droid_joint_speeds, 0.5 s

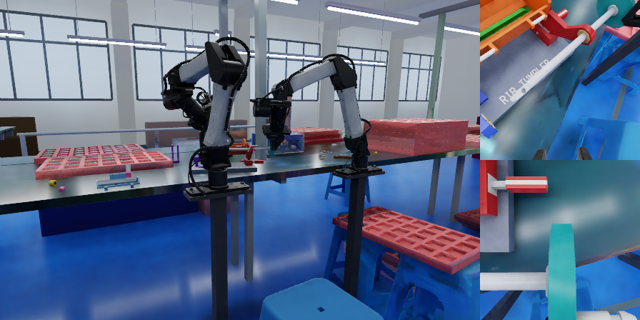R joints 72 105 82 -65 23 87, 172 -4 110, 38 -10 -92, -27 -96 -1, 10. L joints 17 73 58 -80 48 76, 208 243 189, 16 -72 -67, -86 -44 26, 19. Camera -882 649 288, 89 -42 -18, -43 -90 0

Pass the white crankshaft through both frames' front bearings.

[-0.01, 0.09, 0.13, -0.03, -0.02, 0.00, 1.00, 0.00, 0.00, 0.00, 0.00, 0.00, 0.00, 0.78]
